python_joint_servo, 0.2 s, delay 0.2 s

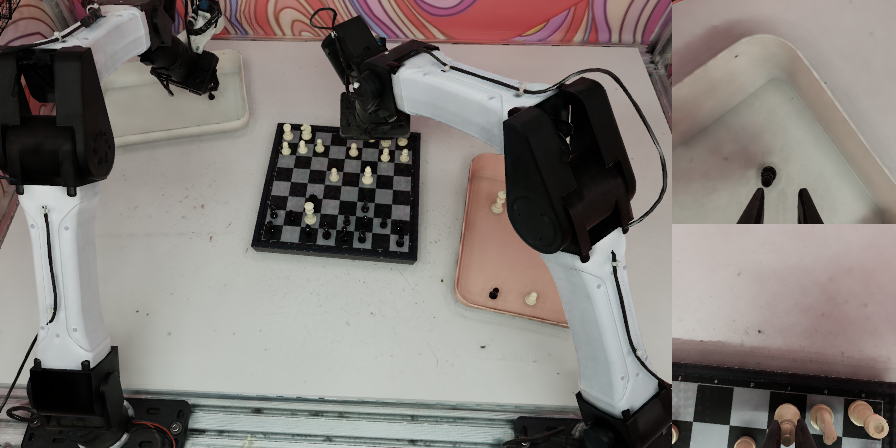R joints 37 131 108 -41 17 31, 465 -20 62, 50 1 -86, 2 -100 0, 9. L joints -1 135 113 -39 12 20, 569 270 51, 46 -20 -87, -39 -92 0, 17. Camera -126 1 708, 53 4 -85, 5 -100 -1
right.servo_j([0.647, 2.292, 1.891, -0.724, 0.295, 0.544])
right.gripper.move(0.009)
left.servo_j([-0.010, 2.361, 1.965, -0.679, 0.202, 0.349])
left.gripper.move(0.017)

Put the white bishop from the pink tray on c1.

right.gripper.move(0.000)
left.servo_j([-0.004, 2.357, 1.975, -0.657, 0.192, 0.344])
left.gripper.move(0.016)
